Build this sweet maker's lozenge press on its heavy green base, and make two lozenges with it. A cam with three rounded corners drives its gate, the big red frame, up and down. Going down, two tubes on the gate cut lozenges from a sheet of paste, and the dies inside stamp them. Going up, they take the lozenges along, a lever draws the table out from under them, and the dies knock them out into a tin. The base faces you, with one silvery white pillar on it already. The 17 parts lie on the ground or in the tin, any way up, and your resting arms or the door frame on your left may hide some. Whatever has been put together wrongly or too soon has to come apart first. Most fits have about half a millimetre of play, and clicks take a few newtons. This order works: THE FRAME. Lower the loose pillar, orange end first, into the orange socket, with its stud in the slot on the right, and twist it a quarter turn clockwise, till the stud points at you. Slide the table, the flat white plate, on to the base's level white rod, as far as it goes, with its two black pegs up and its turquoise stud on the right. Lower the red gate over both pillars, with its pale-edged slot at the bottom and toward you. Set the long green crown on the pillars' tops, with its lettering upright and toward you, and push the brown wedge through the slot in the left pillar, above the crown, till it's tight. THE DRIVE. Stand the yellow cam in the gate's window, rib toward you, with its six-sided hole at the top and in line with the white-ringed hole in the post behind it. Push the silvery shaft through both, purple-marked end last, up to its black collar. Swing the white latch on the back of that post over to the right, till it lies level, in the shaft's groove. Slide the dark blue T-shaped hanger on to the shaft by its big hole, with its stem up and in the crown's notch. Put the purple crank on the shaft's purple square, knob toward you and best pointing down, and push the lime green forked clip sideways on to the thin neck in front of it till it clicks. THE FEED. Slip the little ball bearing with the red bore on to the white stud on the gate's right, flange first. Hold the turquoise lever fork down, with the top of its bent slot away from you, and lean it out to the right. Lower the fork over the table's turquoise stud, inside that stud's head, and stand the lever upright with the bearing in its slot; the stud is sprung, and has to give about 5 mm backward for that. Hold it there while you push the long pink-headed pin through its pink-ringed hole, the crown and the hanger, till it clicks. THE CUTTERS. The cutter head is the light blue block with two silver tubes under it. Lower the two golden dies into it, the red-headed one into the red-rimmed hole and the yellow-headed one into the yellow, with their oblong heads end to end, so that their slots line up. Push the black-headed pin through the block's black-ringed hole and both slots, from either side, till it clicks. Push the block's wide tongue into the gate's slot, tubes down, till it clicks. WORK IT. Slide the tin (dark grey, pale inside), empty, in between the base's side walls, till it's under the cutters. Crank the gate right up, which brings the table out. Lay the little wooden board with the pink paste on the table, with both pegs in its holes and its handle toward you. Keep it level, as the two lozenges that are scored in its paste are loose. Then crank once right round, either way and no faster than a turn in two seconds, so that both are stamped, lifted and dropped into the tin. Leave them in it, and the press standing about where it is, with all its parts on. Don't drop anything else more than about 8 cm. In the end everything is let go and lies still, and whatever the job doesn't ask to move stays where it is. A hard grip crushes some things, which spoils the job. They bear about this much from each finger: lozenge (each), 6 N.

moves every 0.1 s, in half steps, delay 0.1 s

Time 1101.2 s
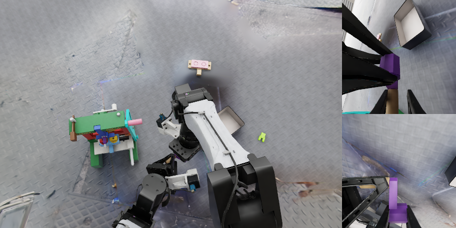C568 R512679285494595469570527567023 L504684287539551576525574437029

L512494518
L508492515
L507490512
L505490510
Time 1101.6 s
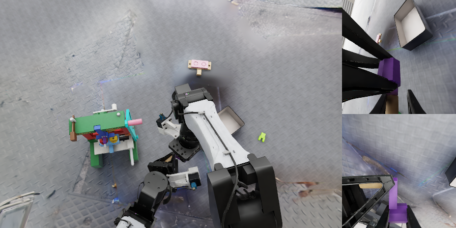C568 R512679285493595469570527567023 L504685288539551576525574438029

L505490510
L505490510
L505492510
L505496505
hold
